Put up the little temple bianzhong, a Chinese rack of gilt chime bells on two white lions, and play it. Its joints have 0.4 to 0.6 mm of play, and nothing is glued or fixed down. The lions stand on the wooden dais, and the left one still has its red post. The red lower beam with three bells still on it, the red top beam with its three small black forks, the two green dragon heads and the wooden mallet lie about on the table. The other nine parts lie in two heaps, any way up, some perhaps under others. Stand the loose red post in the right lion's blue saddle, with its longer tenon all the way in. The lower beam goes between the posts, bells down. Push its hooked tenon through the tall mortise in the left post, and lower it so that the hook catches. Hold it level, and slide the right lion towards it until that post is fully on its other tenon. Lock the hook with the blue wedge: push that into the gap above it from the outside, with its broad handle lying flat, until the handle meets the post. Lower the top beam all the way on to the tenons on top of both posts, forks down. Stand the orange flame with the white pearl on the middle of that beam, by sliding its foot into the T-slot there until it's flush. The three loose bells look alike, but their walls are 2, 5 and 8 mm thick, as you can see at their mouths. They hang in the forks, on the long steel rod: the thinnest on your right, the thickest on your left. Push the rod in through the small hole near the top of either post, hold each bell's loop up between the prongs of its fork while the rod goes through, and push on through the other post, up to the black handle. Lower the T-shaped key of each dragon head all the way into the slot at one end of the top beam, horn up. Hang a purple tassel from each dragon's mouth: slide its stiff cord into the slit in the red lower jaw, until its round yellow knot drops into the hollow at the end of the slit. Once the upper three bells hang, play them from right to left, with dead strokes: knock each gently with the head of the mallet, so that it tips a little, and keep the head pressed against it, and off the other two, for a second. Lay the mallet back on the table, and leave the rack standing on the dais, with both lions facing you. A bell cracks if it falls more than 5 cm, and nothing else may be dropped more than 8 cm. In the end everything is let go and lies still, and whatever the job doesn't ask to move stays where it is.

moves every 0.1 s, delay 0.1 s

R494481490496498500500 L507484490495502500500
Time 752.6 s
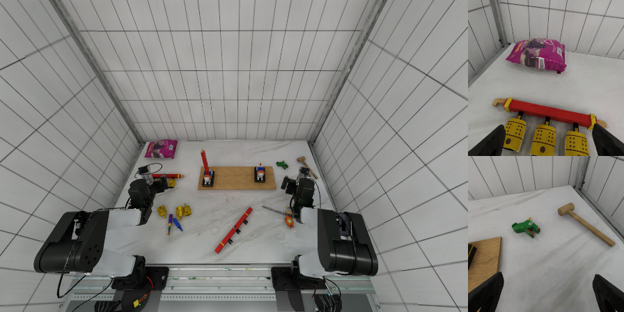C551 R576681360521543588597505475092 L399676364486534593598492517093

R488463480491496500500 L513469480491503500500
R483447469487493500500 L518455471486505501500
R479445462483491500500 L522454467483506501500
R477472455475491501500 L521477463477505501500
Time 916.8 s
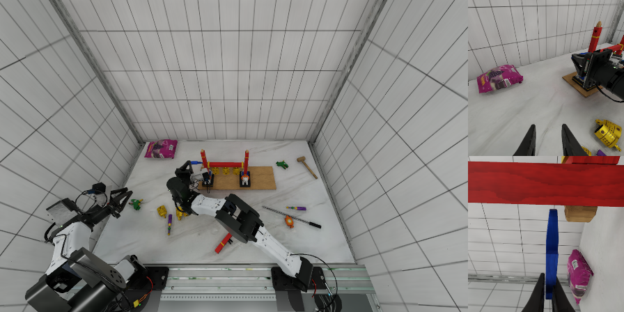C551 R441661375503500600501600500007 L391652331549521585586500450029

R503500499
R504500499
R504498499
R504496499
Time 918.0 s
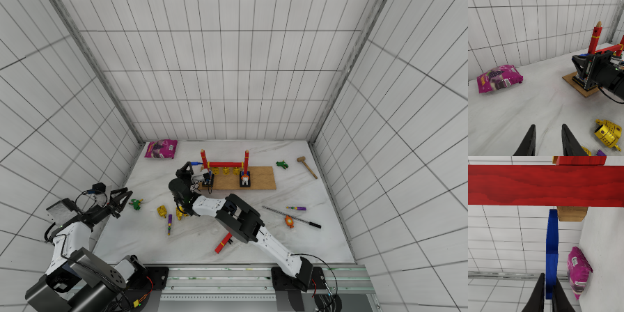C551 R441662374500500600500600500007 L391652331549521585586500450029

R509497501
R510497501
R510497502
R510497502
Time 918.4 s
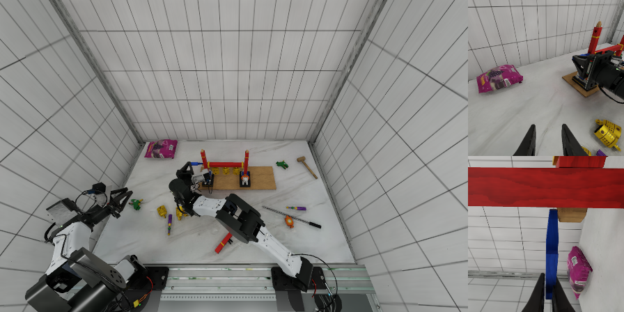C551 R442662374499500600500600500007 L391652331549521585586500450029

R509497502
R509497502
R509497502
R509497502
R509497503
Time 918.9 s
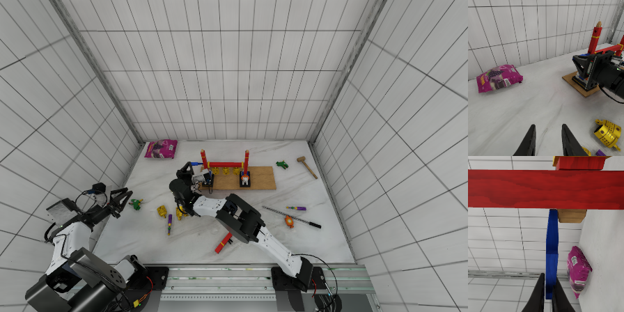C551 R442662373499500600500600500007 L391652331549521585586500450029

R508497503
R507498503
R506498503
R506498503
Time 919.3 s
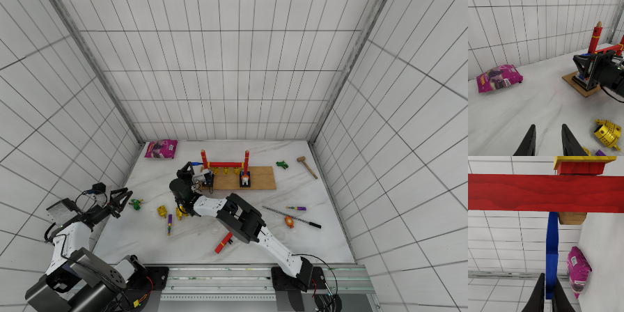C551 R442662373499500600500600500007 L391652331549521585586500450029

R505498502
R504499501
hold
R493500496500497499494
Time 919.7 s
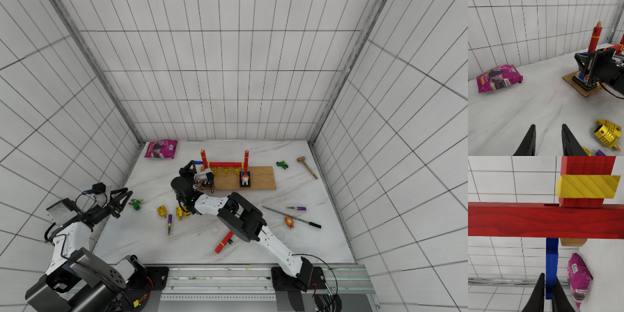C551 R446661375505500600500600500007 L391652331549521585586500450029

R492500496500496499494
R492500496500497499494
R494500496500497499494
R497500498
R500500499
R501500499
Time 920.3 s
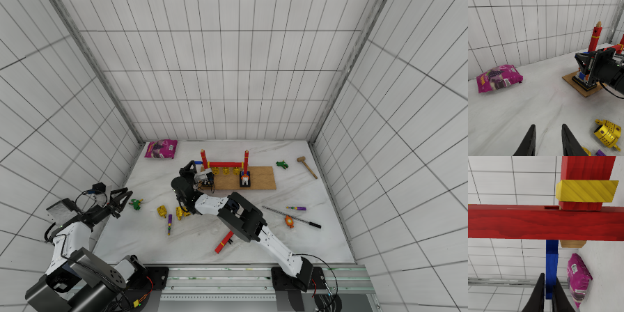C551 R446661375504501600500600499007 L391652331549521585586500450029

R502500500
R502500500
R504500500
R505500501
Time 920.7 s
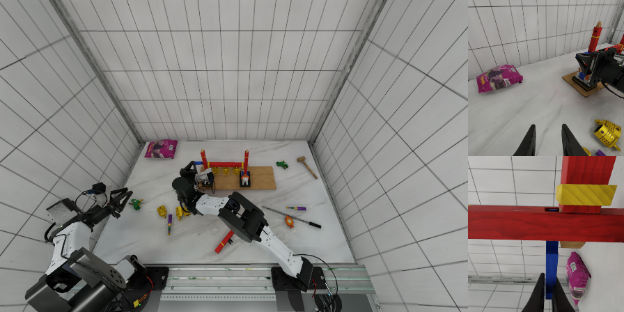C551 R446661374501501600501600499007 L391652331549521585586500450029

R506500501
R507500502
R508500502
R509500502
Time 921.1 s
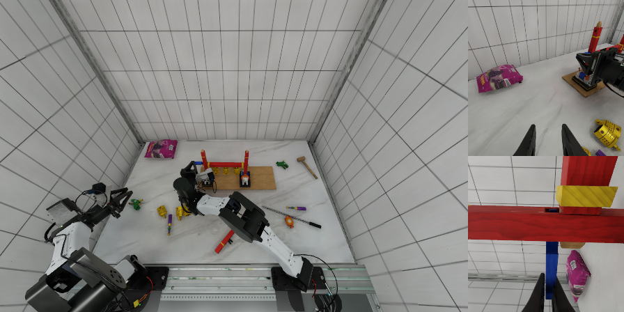C551 R447661374500501600501600499007 L391652331549521585586500450029

R509500502
R509500502
R508500502
R507500502500503501494
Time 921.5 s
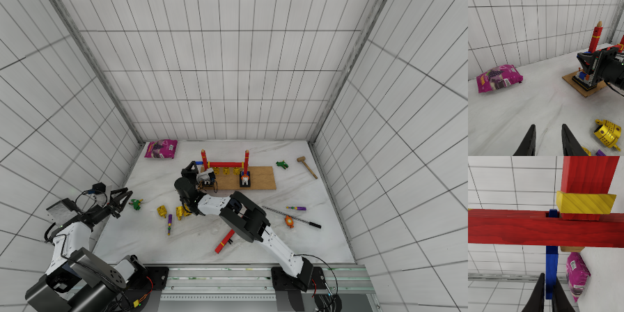C551 R448661374500501600501600499007 L391652331549521585586500450029

R506500502
R506500502
R505500501
R504500501
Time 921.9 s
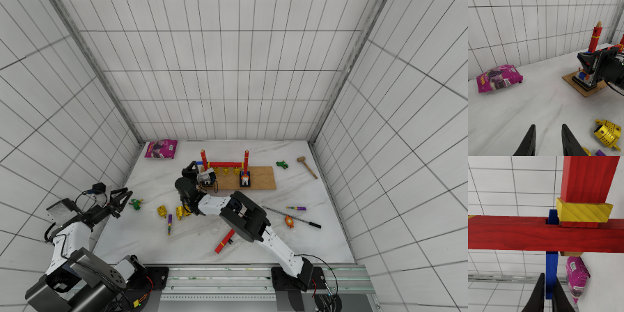C551 R448661374501501600501600499007 L391652331549521585586500450029

R503500501
hold
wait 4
R501501500500501500524
R501501500500501500524
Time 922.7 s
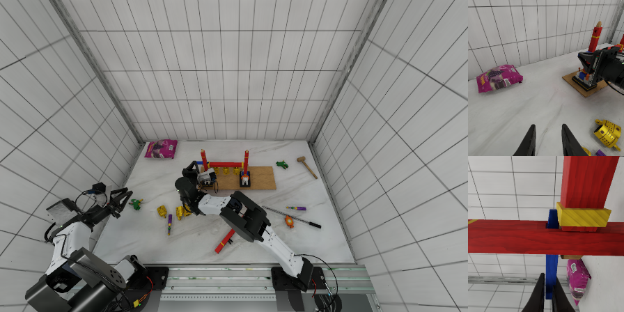C551 R449661375502501600500600499011 L391652331549521585586500450029

R500500501500500500518
R495499500
R492498499500496499500
R492499498500496499500
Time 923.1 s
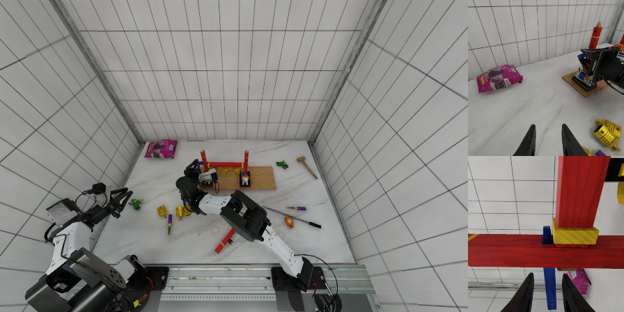C551 R451662375505501600499600499029 L391652331549521585586500450029

R492499498500496499500
R493499498500497499500
R495499499
R497499500
R498498500
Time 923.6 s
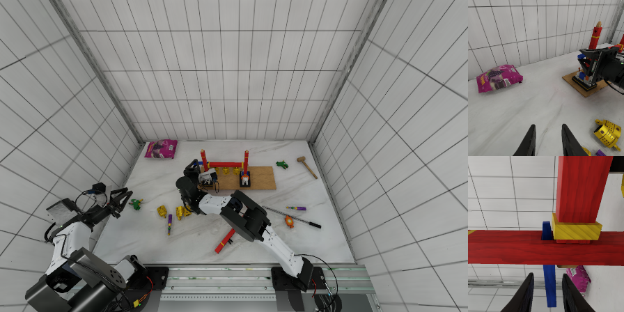C551 R450662375503501600500600499029 L391652331549521585586500450029

hold
R500498500
R500498500
R500498500
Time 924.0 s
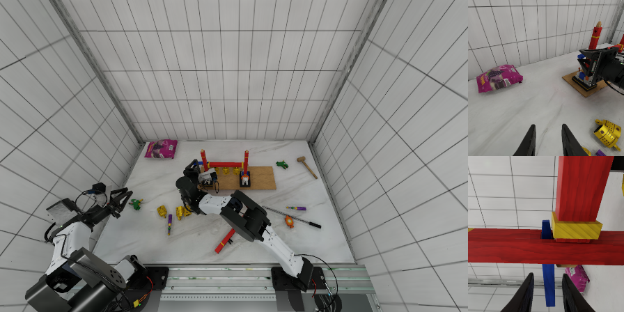C551 R450662375503501600501600499029 L391652331549521585586500450029

R499497500
R499498500
hold
hold
hold
